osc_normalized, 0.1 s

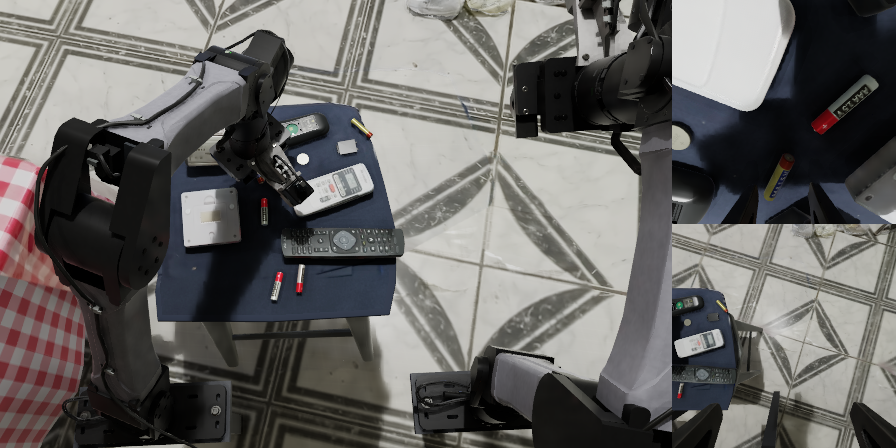R 277 -269 310, 50 1 -86, 4 -100 1, 92. L 357 91 22, 3 5 -100, -69 72 1, 37. Camera -43 -28 814, 36 0 -93, -4 -100 -1

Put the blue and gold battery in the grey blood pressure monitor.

[0.000, 0.000, 0.000, 0.000, 0.000, 0.000, -1.00, -0.002, 0.001, -0.011, 0.000, 0.000, 0.000, 0.22]
